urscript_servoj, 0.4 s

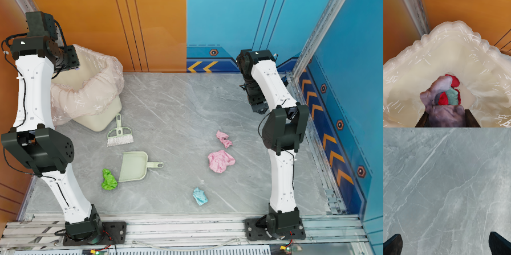R joints 9 134 133 -90 23 92, 451 -301 140, 5 -40 -92, -99 -12 -1, 91. L joints 9 116 132 -65 -6 -7, 506 401 304, 64 21 -74, 31 -95 0, 34. Camera -110 1 851, 53 -3 -85, -3 -100 2
servoj([0.1509, 2.3317, 2.3187, -1.5684, 0.4060, 1.6139]) # right
rq_move(3) # right
servoj([0.1553, 2.0297, 2.3102, -1.1264, -0.0999, -0.1162]) # left
rq_move(160) # left

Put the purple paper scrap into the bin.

rq_move(2) # right
servoj([0.1543, 2.0369, 2.3188, -1.1359, -0.0995, -0.1106]) # left
rq_move(50) # left
